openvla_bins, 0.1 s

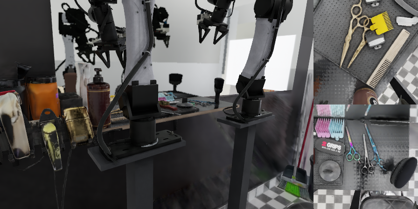R 241 -297 911, -25 79 56, 83 -12 54, 92. L -151 -147 720, 14 86 49, 92 7 -39, 62. Camera 220, 1 -98 -22

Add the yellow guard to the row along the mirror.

128 128 128 128 128 128 255 137 139 139 124 162 138 166
